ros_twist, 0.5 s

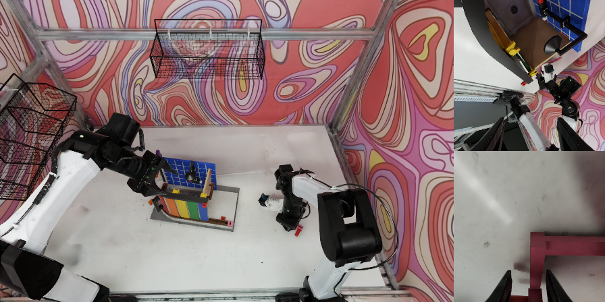R 248 -283 19, -10 -11 -99, 82 -57 -2, 33. L 268 101 270, 6 -63 -77, 73 -50 47, 54. Camera -120 -59 872, 64 -1 -77, -1 -100 0

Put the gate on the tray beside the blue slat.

right_twist: {linear: {x: 0.000, y: -0.001, z: -0.010}, angular: {x: 0.00, y: 0.00, z: -0.01}}
right_gripper: {position: 0.035}
left_twist: {linear: {x: 0.000, y: 0.000, z: 0.000}, angular: {x: 0.00, y: 0.00, z: 0.00}}
left_gripper: {position: 0.054}
